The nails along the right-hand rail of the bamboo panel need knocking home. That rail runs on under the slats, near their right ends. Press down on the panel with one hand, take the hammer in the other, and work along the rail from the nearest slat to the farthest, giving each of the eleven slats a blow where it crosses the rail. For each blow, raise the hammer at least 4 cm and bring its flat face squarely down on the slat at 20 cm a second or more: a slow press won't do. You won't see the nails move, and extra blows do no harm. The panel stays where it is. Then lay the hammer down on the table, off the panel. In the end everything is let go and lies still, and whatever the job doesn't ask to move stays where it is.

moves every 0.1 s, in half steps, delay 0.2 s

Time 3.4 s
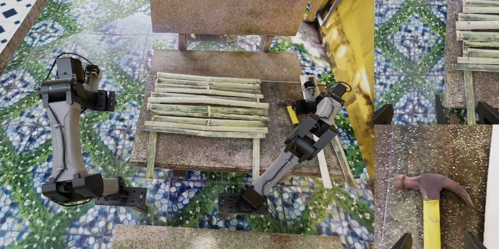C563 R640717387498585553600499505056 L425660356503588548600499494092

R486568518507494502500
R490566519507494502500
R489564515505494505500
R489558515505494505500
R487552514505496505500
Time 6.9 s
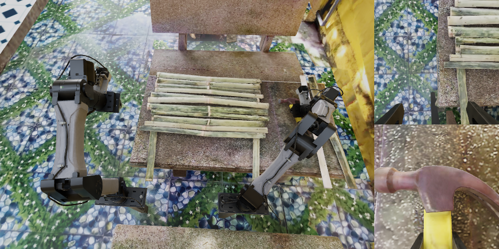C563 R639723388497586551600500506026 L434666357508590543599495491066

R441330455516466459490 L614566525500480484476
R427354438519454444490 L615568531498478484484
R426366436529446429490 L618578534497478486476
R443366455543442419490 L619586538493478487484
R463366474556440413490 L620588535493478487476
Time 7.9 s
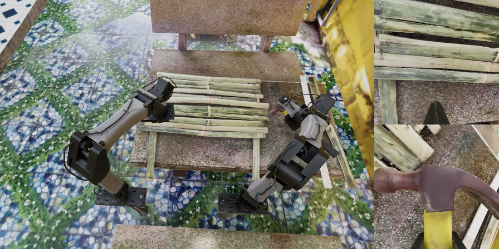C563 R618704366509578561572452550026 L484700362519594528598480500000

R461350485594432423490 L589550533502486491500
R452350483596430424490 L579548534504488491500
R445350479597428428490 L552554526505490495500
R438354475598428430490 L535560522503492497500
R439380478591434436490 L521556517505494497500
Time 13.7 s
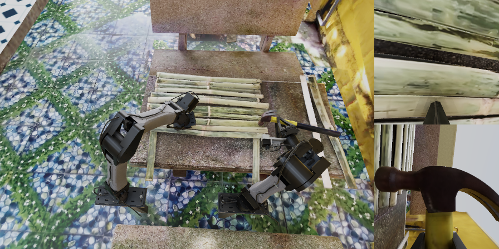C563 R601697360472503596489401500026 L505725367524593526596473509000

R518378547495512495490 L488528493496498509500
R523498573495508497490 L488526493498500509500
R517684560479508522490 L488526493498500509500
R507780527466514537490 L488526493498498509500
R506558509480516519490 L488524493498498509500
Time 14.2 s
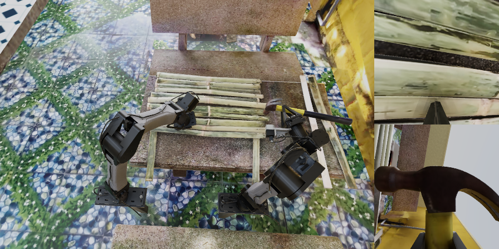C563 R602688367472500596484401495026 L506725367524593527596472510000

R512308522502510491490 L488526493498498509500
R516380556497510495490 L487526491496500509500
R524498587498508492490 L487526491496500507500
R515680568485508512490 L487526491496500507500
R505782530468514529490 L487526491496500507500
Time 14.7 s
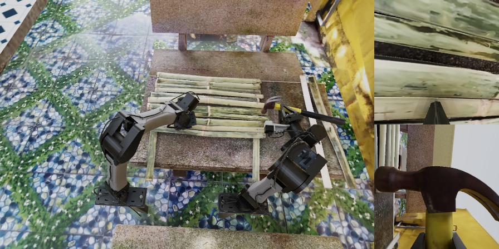C563 R603687370475502597491400500026 L506725367524593528596472510000

R506566509480516518490 L487526491496498507500
R500500500500500500490 L487526491496498509500
R500500500500500500490 L487530491494500510500
R502504500 L488526493496500509500
L488526493496500509500
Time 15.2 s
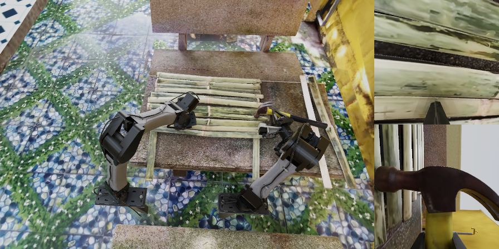C563 R604710378472507596501400508026 L506725367524593528596472510000

R504502501 L488526493496498509500
R512410515499510494490 L488526493496498509500
R520316530498518490490 L488526493496498509500
R526390563499516488490 L488526493496500509500
R536508594502514485490 L488526493496500509500
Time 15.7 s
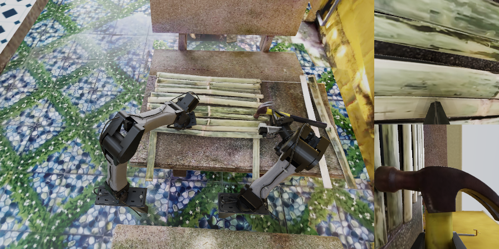C563 R604707378472509596503401510026 L506725367524593528596472510000

R520672569490512501490 L488526493496500509500
R505768528475514517490 L488526493496498509500
R506554507484516508490 L488526493496498509500
R511294520504510491490 L488526493496500509500
R515318560499510490490 L487526491496500509500
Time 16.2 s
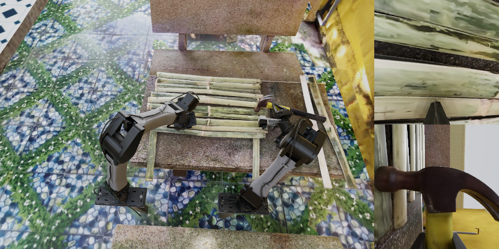C563 R607712388474509596501401510026 L506725367524593528596472509000

R525390599505508486490 L487526491496500507500
R524546587499508494490 L487526491496500507500
R517686551478512512490 L487526491496500507500
R507740511475514515490 L487526491496500507500
R498712490486514503490 L487526491496498507500
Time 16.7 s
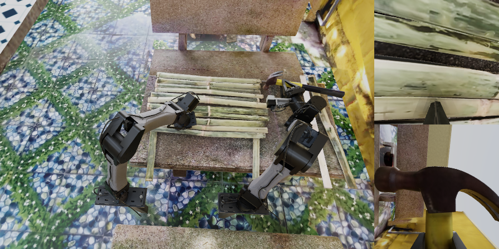C563 R608685398472502596492400500026 L506725367524593528596472509000

R505476505504510491490 L487526491496500507500
R512278524509508485490 L485528491496498509500
R519328557501510489490 L487526491494500508500
R526396593511510485490 L487526491494500508500
R518534580505508488490 L487526491494500508500
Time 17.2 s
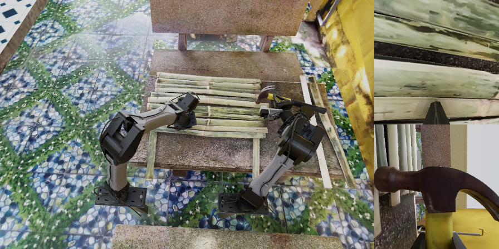C563 R609701398474512596503401513026 L506725367524593528596472509000

R510670549486510503490 L487526491494500508500
R503730512480512509490 L487526491494500508500
R498714490490512502490 L487526491494500508500
R502480501504510491490 L487526491494500508500
R510274522511508485490 L485526491494500510500
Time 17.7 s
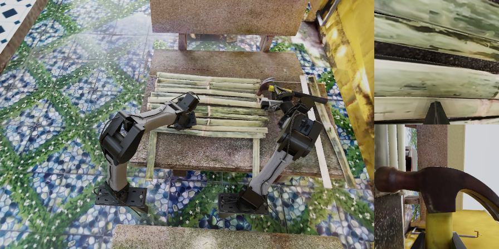C563 R610709407474511596502401512026 L506725367524593528596472509000

R515320550501510489490 L487526491494500508500
R518380578511508485490 L487526491494500508500
R513508567511508485490 L487526491494500508500
R504640540494510500490 L487524491494500508500
R499718513485510506490 L487526491494500508500
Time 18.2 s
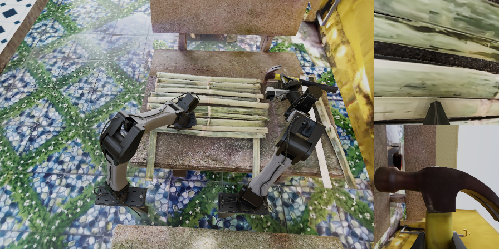C563 R612686412474505597495400504026 L506725367524593528596472509000

R494722491490510502490 L487526491494500508500
R499494502500510494490 L487526491494500508500
R508268523511508487490 L485526491494500508500
R511314553503510489490 L487526491494500508500
R517368584514508484490 L487526491494500508500
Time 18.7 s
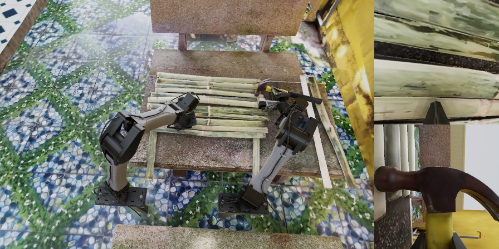C563 R611713413474510596501401510026 L506725367524593528596472509000

R512488573514508484490 L487524491494500508500
R505624542497508497490 L487526491494500508500
R497712513486510503490 L487526491494500508500
R494728493488510501490 L487526491494500508500
R499502502499510496490 L487524491494500508500
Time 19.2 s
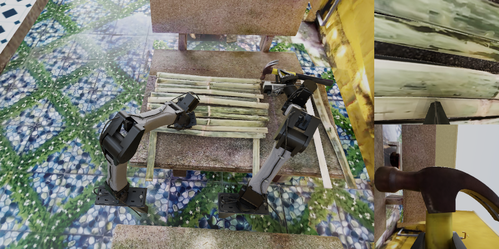C563 R613696423474507596497400506026 L506725367524593528596472509000

R508264525512510489490 L487526491494500508500
R513312561503510489490 L487526491494500508500
R522368595514508484490 L487526491494500508500
R516478580518508481490 L487526491494500508500
R506614546500508494490 L487526491494500508500
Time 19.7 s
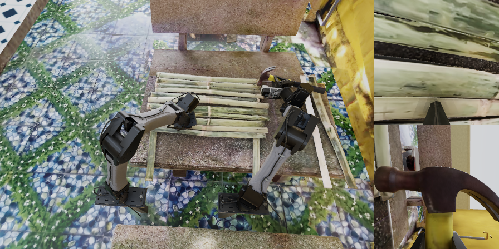C563 R614697425474512596502401513026 L506725367524593528596472509000

R497718513486510502490 L487526491494500508500
R492744494486510502490 L487526491494500508500
R497516503495510497490 L487526491494500508500
R506266525509510487490 L487524491494500508500
R512308563505510488490 L487524491494500508500
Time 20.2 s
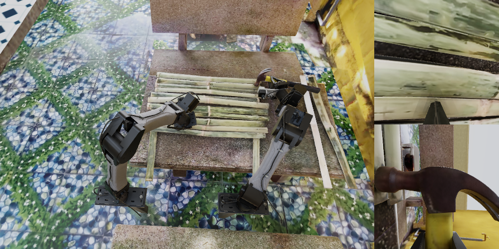C563 R614713430474513596501401513026 L506725367524593528596472509000

R522366595514510484490 L487526491494500508500
R515468577520508481490 L487526491494500508500
R503602545504508491490 L487526491494500508500
R495714514488508501490 L487526491494500508500
R491750496486510502490 L487526491494500508500
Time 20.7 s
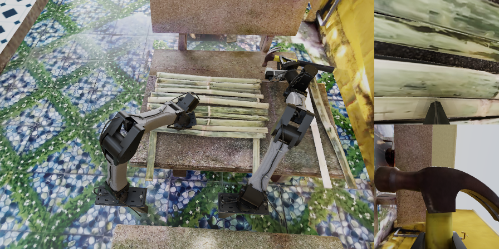C563 R617687440475504597495400503026 L506725367524593528596472509000

R491652490493510498490 L487526491494500508500
R499526494508510490490 L487526491494500508500
R496504501503508489490 L487524491494500508500
R499506502500508492490 L487524491494500508500
R499506504498508492490 L487526491494500508500
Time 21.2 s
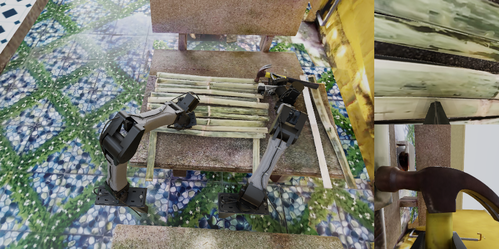C563 R616714438475508596500400508026 L506725367524593528596472509000

R499506504498508492490 L487526491494500508500
R499506504498508492490 L487526491494500508500
R499506504498508492490 L487526491494500508500
R499506504498508492490 L487526491494500508500
R499506504498508492490 L487526491494500508500
R499506504499508494490 L487526491494500508500
R499508504497506495490 L487526491494500508500
R499508504497506497490 L487524491494500508500
R499508504497506497490 L487526491494500508500
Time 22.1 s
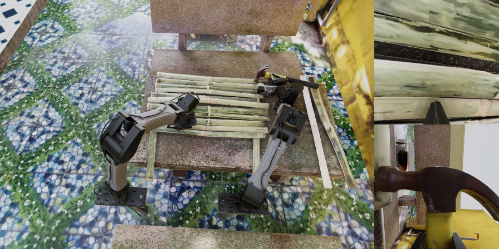C563 R615714438476508597498400508026 L506725367524593528596472509000

R501508504498506499490 L487526491494500508500
R501510504498506499490 L487526491494500508500
R501508504 L487526491494500508500
R501482504 L487524491494500508500
R501456506 L487526491494500508500
R501412506 L487524491494500508500
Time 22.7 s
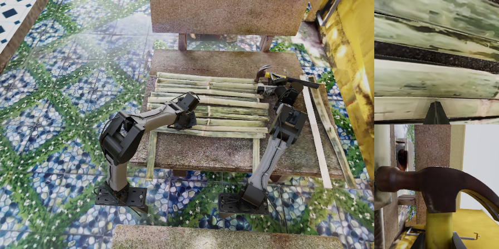C563 R615714438476508597497400508026 L506725367524593528596472509000

R501366506 L487526491494500508500
R507340488495514503490 L482500484494500508500
R512320472491526504490 L474476478494500508500
R517354446482544511490 L465436468494500508515
R522408431474558519490 L459398459496500507515
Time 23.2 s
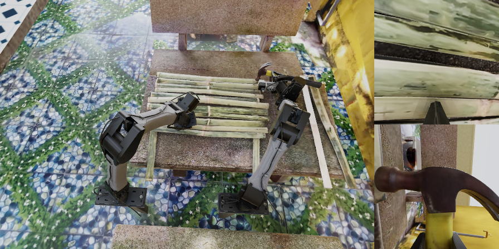C563 R616708436481519596500402519026 L506725367524593528596472509000

R525468419466566529490 L459368459499500504527
R531514418460572539490 L467350469504500499516
R536532414462576547490 L473368476506500499524
R539524412467578550490 L473396474502500501516
R539500412475580550490 L476432477500500502524
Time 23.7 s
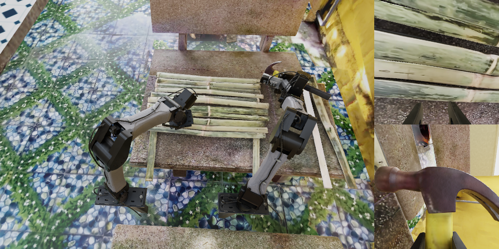C563 R617700421509541591521410538026 L501712362522594525596475510033

R540480415486582549490 L480450485500500502516
R537472418492582550490 L485456489502500501524
R535478417497584552490 L490454494506500499516
R535492411500584558490 L493454498507500496524
R534504405501584560490 L496452499507500496516
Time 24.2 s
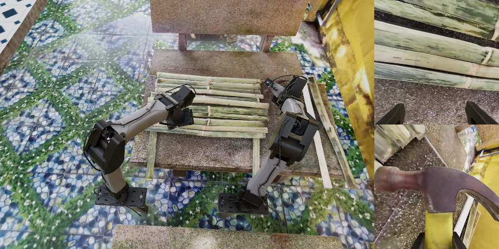C563 R621709403528566569559431542026 L499707359519595523597478511068

R538512399504586563490 L496452499507500496509
R542512398508588562490 L496452499507500496500
R539510401513586561490 L496452501507500496500
R532508405519584559490 L496452501509500496500
R524526424522572552490 L496458501507500496500
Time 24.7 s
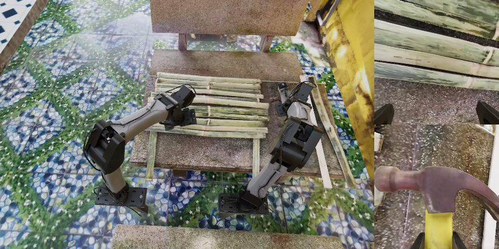C563 R624715383530582549593463505026 L498707359519595523597478511091

R516544440524562547490 L496466499505500497500
R508566473522542531490 L496470499
R509574502521526517490 L496470501
R515564527522514507490 L496470501
R524566537521508501490 L496470501506500499500
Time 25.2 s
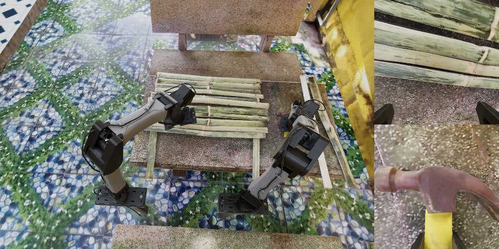C563 R626728365524588540594489467026 L498705359520595524597477511091

R520572528515506502490 L498470500506500499500
R514578513507506504490 L498470500506500499500
R510576508501504506490 L496470501505500497500
R507576502498504507490 L496472501505500497500
R502576493494504508527 L496472501506500499500
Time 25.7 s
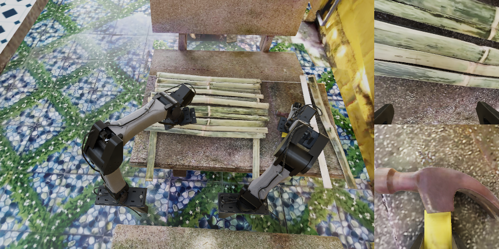C563 R628731369527583549592492463026 L498704359520595524597477511091

R499576490492504508527 L496472501
R497576486488504511523 L496472501
R487576474485504514500 L496472501
R482578471482504517500 L496472501
R482580470482504517500 L496472501
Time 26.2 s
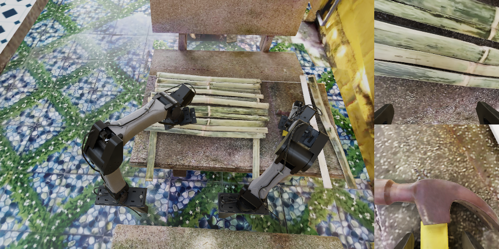C563 R631731373530578554592491462052 L498704359520595524597477511091

R481560468480504518508 L498474500
R481538468480504518508 L498480500
R479504464480504518513 L500490498
R476468463480504518509
R473434457481504515513
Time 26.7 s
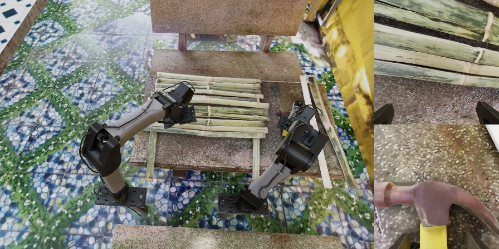C563 R631731373530578554592491462061 L498701359520594526596476511091

R470422454483504515508
R463446443482504517512
R457474437476504520508
R458500440475504523513
R465510445475504523509
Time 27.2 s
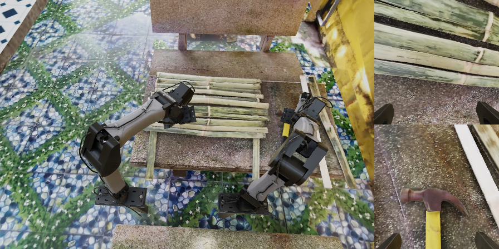C563 R628710370532576557592490462081 L498701359520594526597476511091

R475520457476504520505
R481528466478504518500
R486534470480504518500
R487536472482504517500
R490534476483504515500
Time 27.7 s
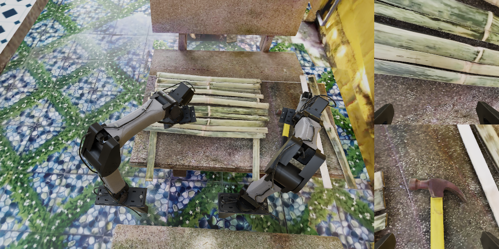C563 R625705366530579554592491463091 L498701359520594526597476511091

R490532476483504515500
R490532476483504515500
R490532476483504515500
R490532478483504515500
R490532478483504515500
R492532477485504514500
R492534477485504514500
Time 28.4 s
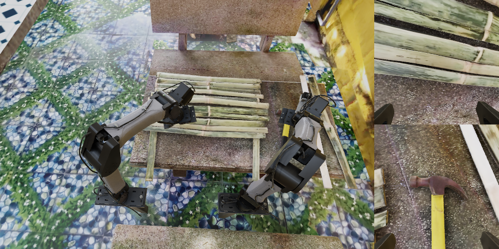C563 R624705365529580553592491463091 L498701359520594526597476511091

R493534479485504512500
R493532479485504512500
R493532479485504512500
R491534480487504514500
R491532480487504514500
R491532480487504514500
R493532479486504512500
R493532479486504512500
R493532479486504512500
R493532479486504512500
R493532479486504512500
R493532481486504512500
R496528484488504511500
